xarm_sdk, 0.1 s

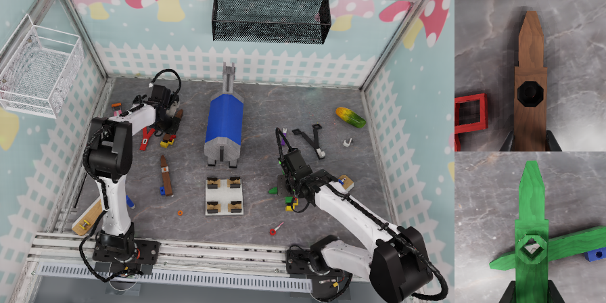R 229 -206 79, 40 2 -92, 6 -100 0, 24. L 470 232 21, 36 -9 -93, -27 -96 -1, 24. Camera -145 -12 944, 49 2 -87, 6 -100 1
right.set_servo_cartesian([228.5, -206.2, 78.8, 180.0, -23.7, 3.3])
right.set_gripper_position(219)
left.set_servo_cartesian([469.5, 232.3, 20.5, -179.5, -21.9, -15.7])
left.set_gripper_position(215)

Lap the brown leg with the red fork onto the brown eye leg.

right.set_servo_cartesian([217.9, -213.4, 73.7, 180.1, -22.1, 10.0])
right.set_gripper_position(0)
left.set_servo_cartesian([469.4, 232.3, 20.5, -179.5, -21.9, -15.7])
left.set_gripper_position(0)
